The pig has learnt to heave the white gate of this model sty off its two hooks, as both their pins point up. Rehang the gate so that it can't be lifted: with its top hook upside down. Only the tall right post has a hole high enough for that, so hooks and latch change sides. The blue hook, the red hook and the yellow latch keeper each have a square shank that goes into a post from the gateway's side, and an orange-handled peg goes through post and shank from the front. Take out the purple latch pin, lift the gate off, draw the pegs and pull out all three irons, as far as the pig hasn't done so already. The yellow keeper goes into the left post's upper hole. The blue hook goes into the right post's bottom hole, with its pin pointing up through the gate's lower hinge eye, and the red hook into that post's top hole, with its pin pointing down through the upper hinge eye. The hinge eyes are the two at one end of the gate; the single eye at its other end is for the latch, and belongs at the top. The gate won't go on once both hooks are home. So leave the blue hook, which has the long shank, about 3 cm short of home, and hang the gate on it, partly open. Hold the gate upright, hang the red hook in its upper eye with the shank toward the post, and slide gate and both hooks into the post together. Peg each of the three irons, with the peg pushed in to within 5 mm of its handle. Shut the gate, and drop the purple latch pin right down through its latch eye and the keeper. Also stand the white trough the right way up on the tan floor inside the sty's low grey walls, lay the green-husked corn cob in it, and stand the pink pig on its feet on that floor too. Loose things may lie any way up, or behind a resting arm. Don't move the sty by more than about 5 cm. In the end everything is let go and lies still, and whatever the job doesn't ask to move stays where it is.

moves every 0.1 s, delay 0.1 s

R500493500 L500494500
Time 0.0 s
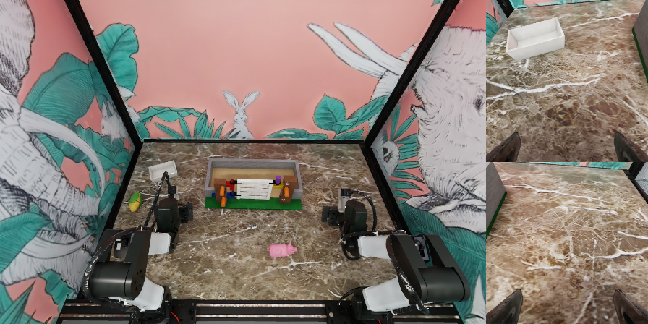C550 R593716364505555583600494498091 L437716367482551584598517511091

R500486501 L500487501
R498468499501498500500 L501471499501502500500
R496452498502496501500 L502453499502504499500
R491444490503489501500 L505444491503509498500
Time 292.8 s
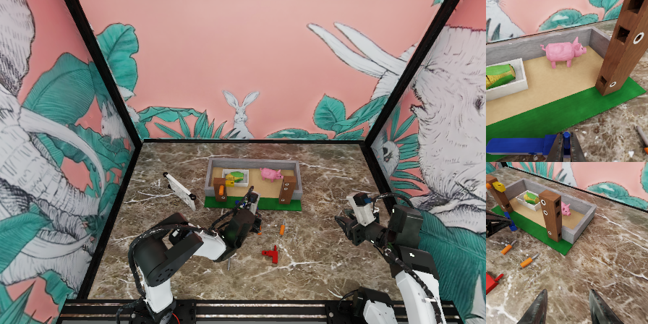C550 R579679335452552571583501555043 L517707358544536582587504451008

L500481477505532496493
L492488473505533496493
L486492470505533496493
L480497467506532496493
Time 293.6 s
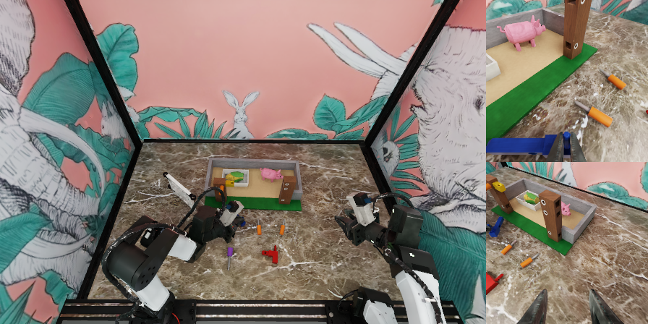C550 R579679335452552571583501555043 L504711345578537550555498416008

L491499477508519495493
L494501480506514497493
L497502484506511497493
L499502487506509497493
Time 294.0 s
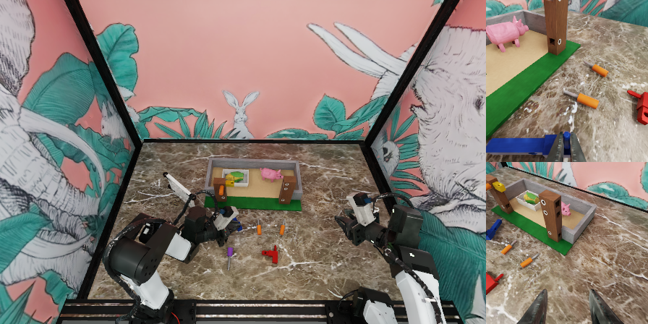C550 R579679335452552571583501555043 L501713341585533541544499410008

L497505490505507497493
L497504491505505498493
L497501492505505498493
L498501493505504498493
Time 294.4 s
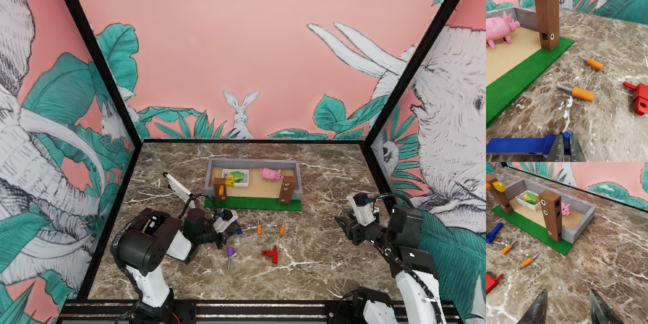C550 R579679335452552571583501555043 L501716340586533538541499409008

L497503493504503498493
L497503493504503498493
L497502493502502499493
L497501492
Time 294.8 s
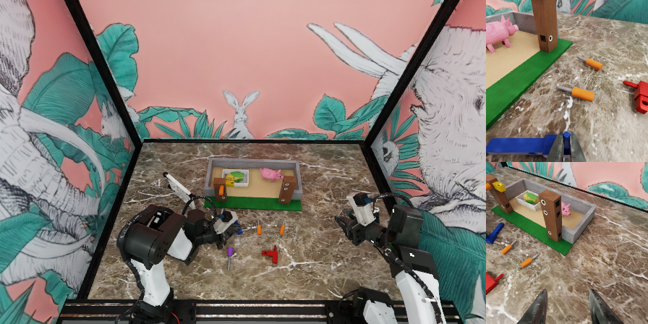C550 R579679335452552571583501555043 L501717340587530538539502408008

L497501492
L496501492
L496501492
L497501492
L496501492
L496501492
L496501492
L497501492
L496501492
L497501493
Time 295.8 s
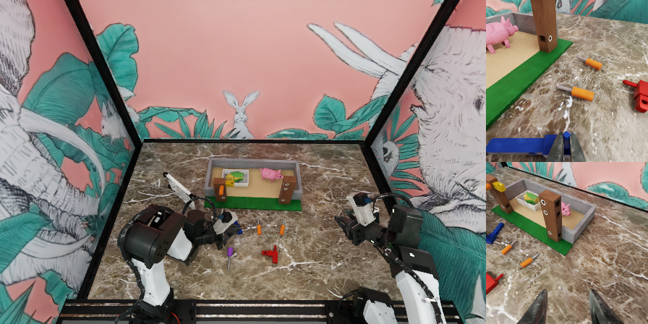C550 R579679335452552571583501555043 L501717340587530538539502408008

L497501494
L498501494
L498501494
L498501494
L498501494
L498501494
L498501495
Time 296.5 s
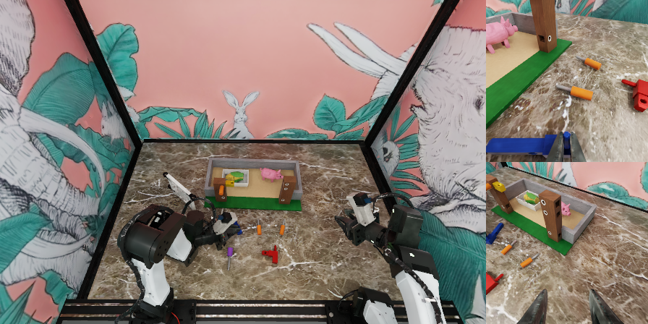C550 R579679335452552571583501555043 L501717339588530538539502408008

L498501496
L499501497
L499501498
hold
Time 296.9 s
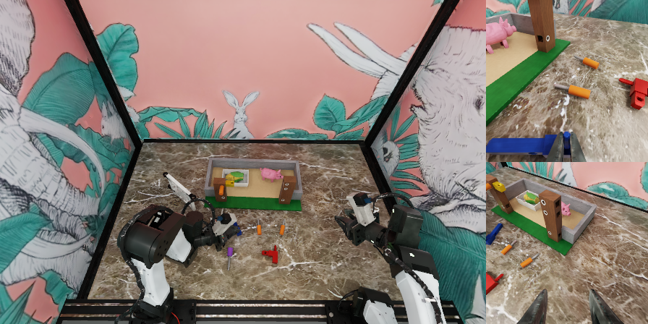C550 R579679335452552571583501555043 L500717339588530537538502408008

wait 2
R494501500500497500506 L499501499499500500517
R489502501500494499506 L499501499499500500517
R476504503499487499500 L500501499499500500514
R466506505499481498500
R459505506500477497500 L497498499
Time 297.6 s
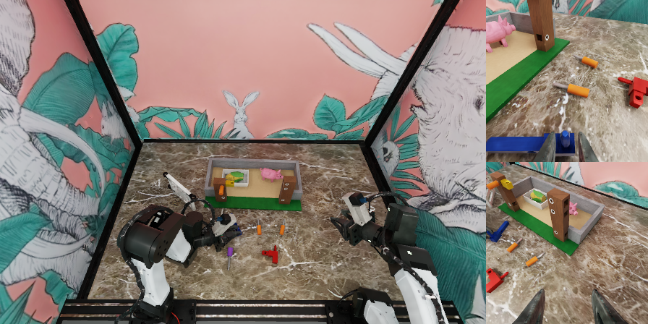C550 R573682335445554564577503564048 L500717338588530537538502408023

R457500507503476497500 L494495498
R470492507506483498500 L494495498
R469491508506482498500 L489488497
R464491507506479499500 L483484495
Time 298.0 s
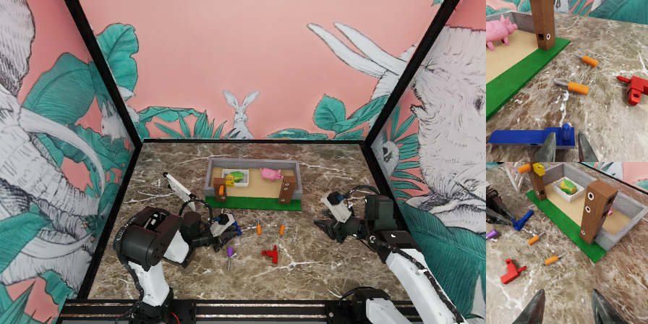C550 R563685336435558549563504578048 L498716338588530537539501408023

R469491506505482499500 L485487495
R467495505504481500500 L482486493499499501500
R464496503503479499500 L478488491497497502500
R468493503504481500500 L481491492496497502500
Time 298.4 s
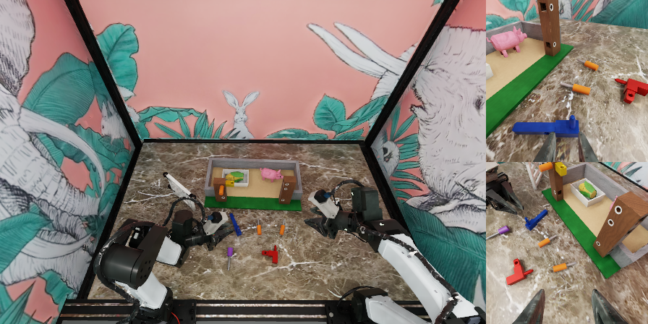C550 R553687337428560535546503589048 L491710337586529541542503409023

R466494504504480500500 L479487495496493503500
R464496502503478501500 L475489494493490504500
R467496501502481501500 L477491496493490503500
R467498500501480501500 L473491498493488504500
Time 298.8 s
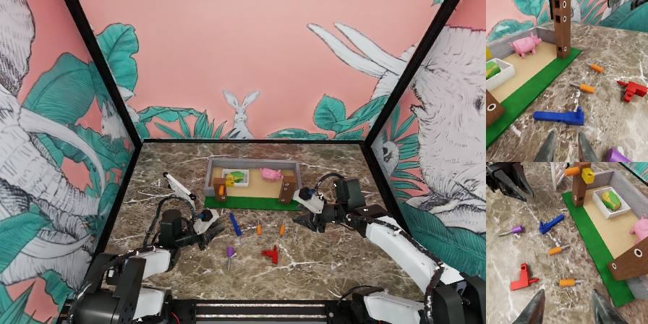C550 R543687340424561521528502596048 L484700337582527550550507414023

R466498498501480500500 L470496499489486505500
R468498498500481501500 L471493501491486505500
R468502496499480500500 L469485503493485505500
R469505494498480500500 L467483504493483506500
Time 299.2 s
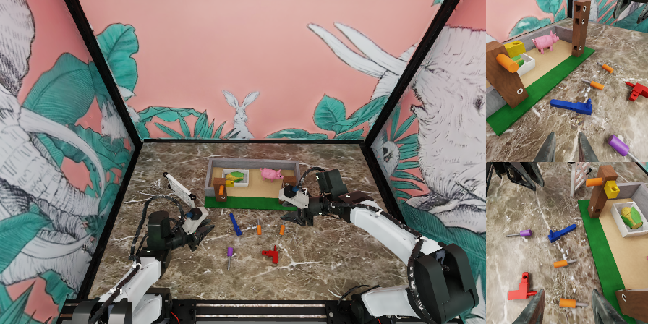C550 R535688342422562509511500599048 L476697337575533558560504420023

R468506494498480500500 L465482504493483506500
R468512493497479500500 L464479503493482506500
R469517493497479500500 L463480502492482505500
R469519493496479499500 L464480501493482505500
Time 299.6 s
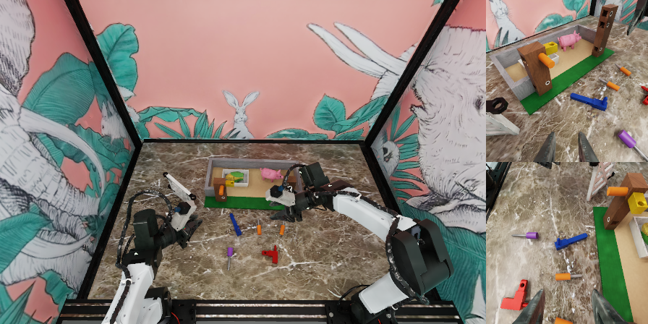C550 R525692344423563494492501600048 L465690338562537569574504433023

R469524491496479499500 L465478500493482505500
R469526491496479500500 L465478499494483505500
R471527490496481500500 L466478499494483505500
R481518489496486500500 L476485499495488504500
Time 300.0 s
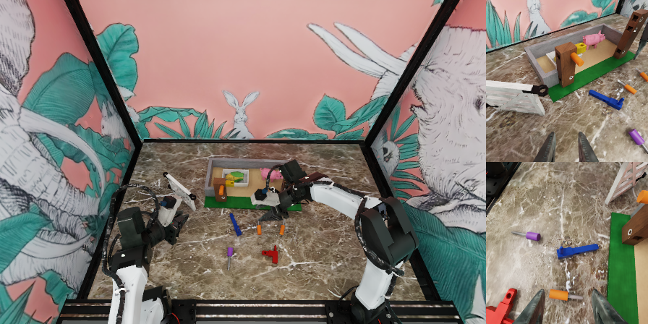C550 R515701345427565479474502596048 L454683339547542578585504447023

R485514487496488501500 L485490499496492504500
R486510488496490501500 L489493499497494503500
R484512489496490501500 L488490500499494503500
R485514487495491500500 L488487501500494504500
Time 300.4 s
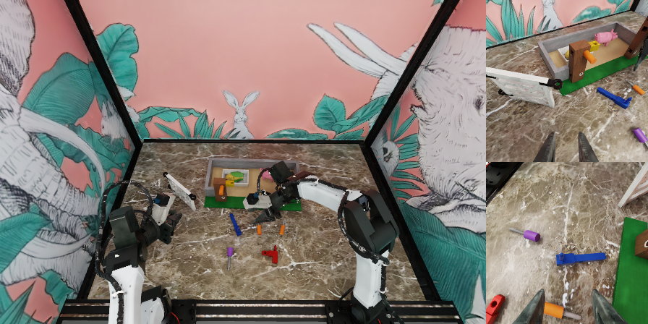C550 R510706345430566473465501594048 L451682338542546578587503452023

R488512487494492500500 L489486502501495504500
R491509488494494501500 L491487502501496504500
R494505489495495501500 L492489502501496503500
R494505488495496501500 L494489502501497503500
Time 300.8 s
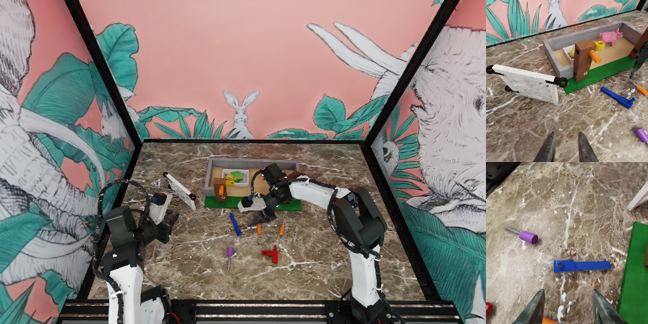C550 R507709345431566470461501592048 L449681338540547579589503454023

R493505488495496500500 L494489502502497503500
R492506488494496500500 L495489502502497503500
R491507488494497500500 L495489502502498503500
R494506488494497500500 L495490502502498503500
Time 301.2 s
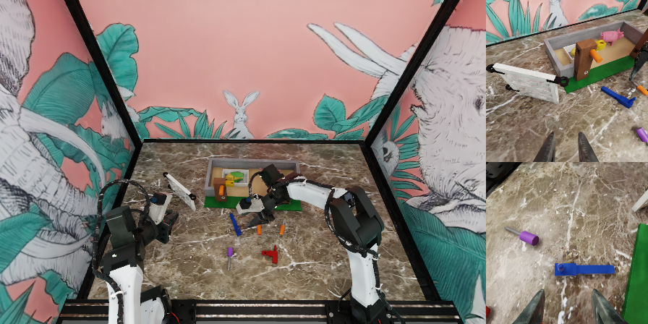C550 R506711344432566468459502591048 L449681338539547579589503454023

R496503489495498500500 L495490502502498503500
R497502490495498501500 L495489502502498503500
R498502491495498501500 L496490503502498502500
R498502490494498500500 L496489503502498502500
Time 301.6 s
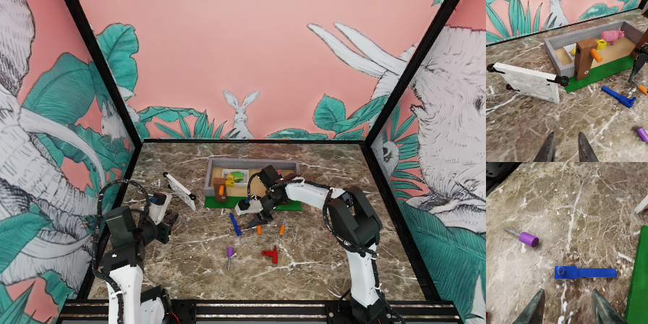C550 R505711344432566468458501591048 L449681338539547579589503454023

R499502490494498500500 L496489503502498502500
R499502490494499500500 L496489503502498502500
R499502490494499500500 L496488502502498503500
R499502490494499500500 L496489502502498502500
R499502490494498500500 L496488503502498502500
R499503489494498500500 L496489503502498502500
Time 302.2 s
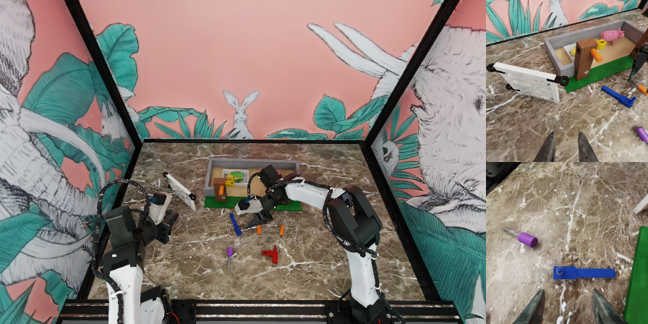C550 R505711344432566468458501591048 L449681338539547579589503454023

R499502489494498500500 L496488503503498503500
R499502489494499500500 L496488503502498503500
R499503489494499500500 L496488503502498502500
R499503489494498500500 L496489503502498502500
R500503489493498499500 L496489502502498502500
R500503488493498499500 L496489502502498502500
R500503489493499499500 L496489502502498502500
R499502489494499500500 L496489502502498502500
R499502489494499500500 L496489503502498502500
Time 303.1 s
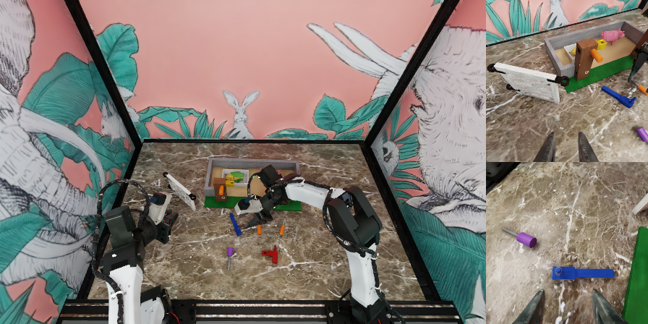C550 R505711344432566468458500591048 L449681338539547579589504454023

R500503488493498499500 L496491502502498502500
R500503488493498499500 L497495502
R500502488493498499500 L498498501
R500502489493499500500 L498498501
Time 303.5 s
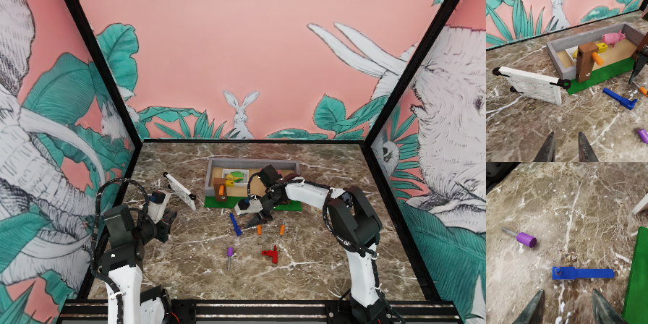C550 R505711344432566468458500591048 L448679339538546580589505455023

R499502489494499500500 L498498501
R499502489494498500500 L498498501
R499504488493499499500 L498498501
R498505487493499499500 L498498501
R497508487493499499500 L498498501
R495510486493499499500 L498498501
R495512486493499499500 L498497501
R495514485493500499500 L499497501
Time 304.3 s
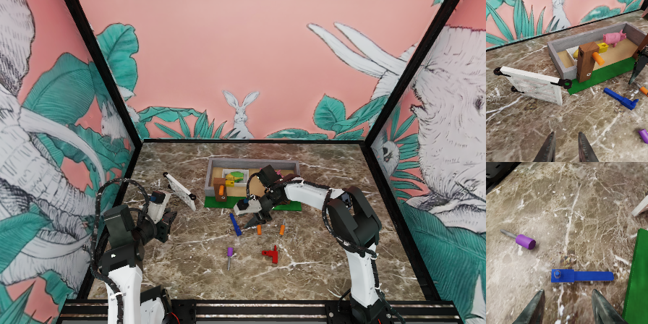C550 R503711344431565469458499591048 L448679339537546580589506455023

R496515484493500499500 L499498500
R497515484493500498500 L500499500
R496513486493499498500
R495513486493499498500
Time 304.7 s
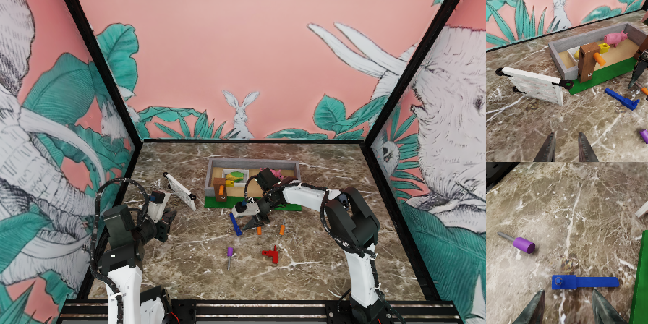C550 R501713342431565469459500591048 L448679339537546581589506456023

R496514486493499498500
R495513486494499498500
R495513486494500498500
R496514486494500498500
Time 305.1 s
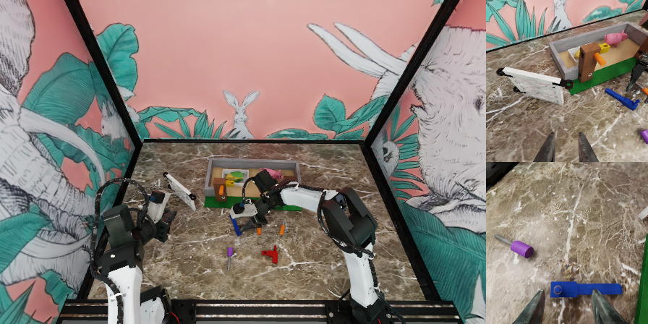C550 R499714342430564468458500591048 L448679339536546581590507456023

R498516487494500497500
R498516488494500497500
R500514488494499497500
R502513488494499497500
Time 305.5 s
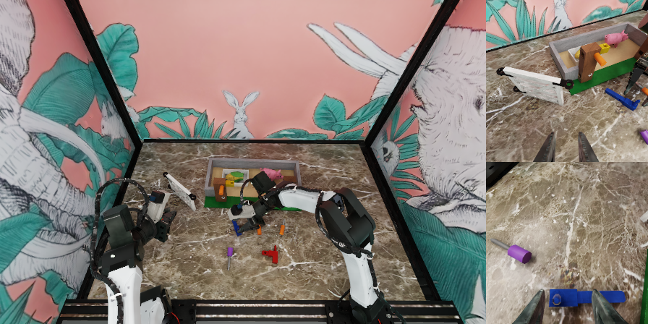C550 R498715341430564468459500591048 L448679339536546581590506456023

R503511488494499497500
R503511489494499497500
R503511489494499497500
R503511489494499497500
R503510489494499497500
R503510489494499497500
R503508489495499497500
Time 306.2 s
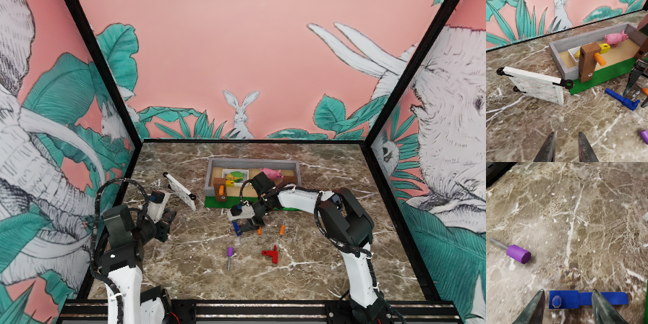C550 R498717341430564468459501591048 L448679339536546581590506456023

R502507489495499498500
R502506490495499498500
R503506490495500498500
R503506490495500498500
R503506490495500498500
R502505491496499498500
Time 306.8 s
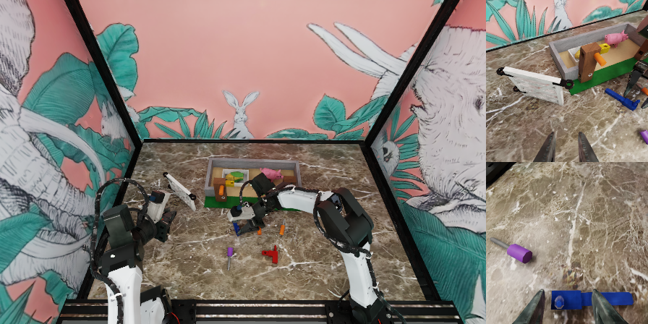C550 R498717340431564467459502591048 L448679339536546581590506456023

R501504492496499498500
R501504492496499498500
R501504492496499498500
R501504492496499498500
R501504492496499499500
R501503493497499499500
R501502495
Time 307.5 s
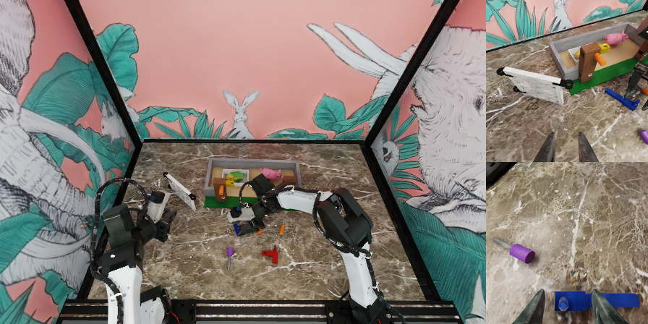C550 R498718339432565466458504591048 L448679339536546581590506456023

R501501496
R501501496
R501501496
R501501496498500500460
R501501496498500500460
R501501497498500500472
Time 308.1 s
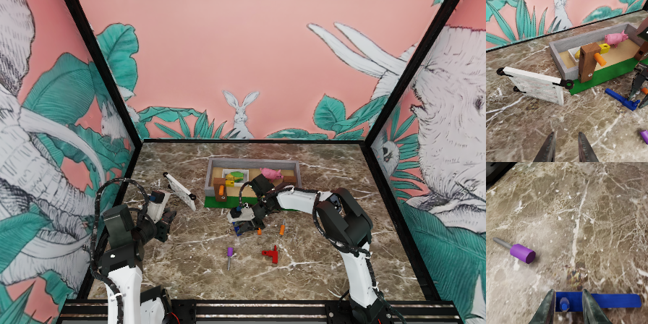C550 R498718339432564466458504591008 L448679339536546581590506456023

R501501497498500500492
R501501497498500500493
R501501497498500500493
R501501497
R501501497
R501501497
R501501497
R501501497
